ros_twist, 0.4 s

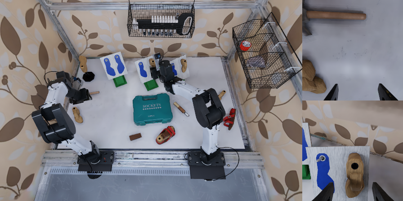R 518 -24 186, 84 38 -38, 41 -91 0, 57. L 321 391 115, 22 -17 -96, 21 -96 21, 56. Camera -122 -27 947, 47 3 -88, 1 -100 -2

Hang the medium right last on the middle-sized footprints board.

right_twist: {linear: {x: 0.000, y: -0.001, z: 0.001}, angular: {x: 0.00, y: 0.00, z: 0.01}}
right_gripper: {position: 0.058}
left_twist: {linear: {x: -0.034, y: 0.106, z: -0.030}, angular: {x: 0.14, y: 0.20, z: 0.24}}
left_gripper: {position: 0.057}
